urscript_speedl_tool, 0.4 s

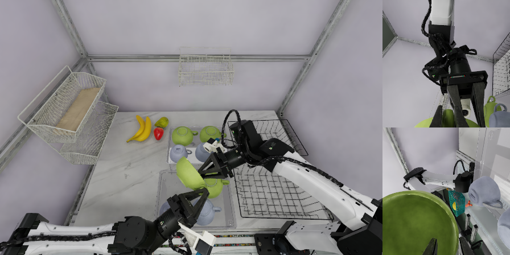R 41 503 227, -89 33 -31, 37 92 -8, 25. L 40 461 150, 79 -24 56, 29 96 -1, 11. Camera 796, 1 76 64, 100 -1 0

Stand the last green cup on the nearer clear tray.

speedl(in_tool([-0.040, 0.045, -0.124, -0.27, 0.40, -0.18]), a=5) # right
rq_move(171) # right
speedl(in_tool([-0.028, 0.000, 0.011, -0.43, -0.27, -0.16]), a=5) # left
rq_move(254) # left
